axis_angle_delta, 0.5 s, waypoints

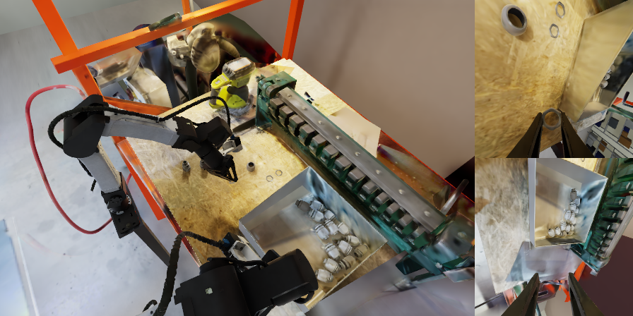R 270 -258 296, 53 6 -84, 82 21 53, 39. L 358 81 100, 35 -49 -80, 31 -75 59, 26. Camera 137 -301 875, 30 47 -83, 85 -52 1

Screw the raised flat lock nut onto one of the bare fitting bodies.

right position: 0.6 7.0 -1.9; rotation: 0.32 -0.69 0.65 27.2; gripper: 3.8
left position: -3.4 -2.7 6.0; rotation: -0.94 0.34 0.08 27.4; gripper: 0.0
